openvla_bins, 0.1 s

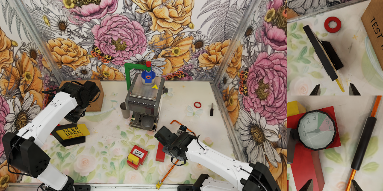R 150 268 797, 11 33 94, 89 38 -24, 49. L -345 100 771, -54 39 74, 31 -73 61, 39. Camera 883, -1 -64 -77

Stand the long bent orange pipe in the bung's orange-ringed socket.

137 128 130 119 131 138 127 133 124 126 130 135 141 106
